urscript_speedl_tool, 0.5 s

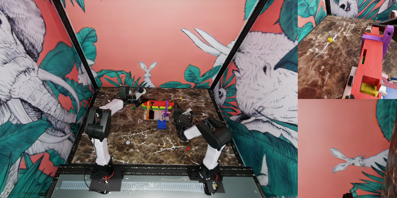R 209 708 543, 0 -5 100, -4 100 5, 0. L -4 691 570, 93 29 23, 24 -1 -97, 0. Camera 874, 1 77 64, 100 -1 0

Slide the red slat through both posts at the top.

speedl(in_tool([-0.014, 0.001, 0.001, 0.00, 0.00, 0.00]), a=5) # right
rq_move(255) # right
speedl(in_tool([0.000, -0.001, 0.000, 0.00, 0.00, 0.00]), a=5) # left
rq_move(255) # left
